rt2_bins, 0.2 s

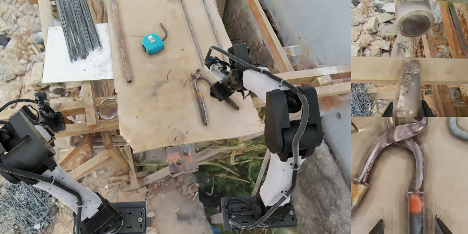R 436 -141 25, 30 27 -91, 64 -77 -2, 52. L 383 475 -24, 70 11 -70, 14 -99 -2, 27. Camera -22 23 872, 39 0 -92, -4 -100 -1

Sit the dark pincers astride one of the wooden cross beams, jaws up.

0 128 128 124 128 129 128 112 128 128 127 128 128 128 255
